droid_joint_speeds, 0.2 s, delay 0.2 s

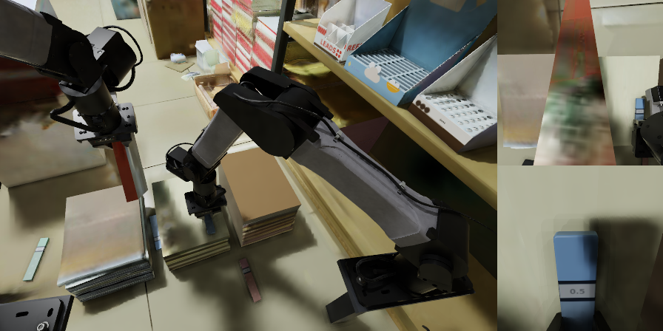R joints 49 161 98 -26 0 37, 282 17 111, 1 2 -100, 20 -98 -2, 21. L joints -26 102 61 -34 -10 -37, 337 190 363, 30 6 -95, 20 -98 0, 23. Camera -81 -2 761, 63 -15 -76, -15 -99 8

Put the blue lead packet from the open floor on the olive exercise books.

[-0.01, -0.02, -0.04, 0.00, -0.01, 0.00, 0.89, 0.00, 0.00, 0.00, 0.00, 0.00, 0.00, 1.00]
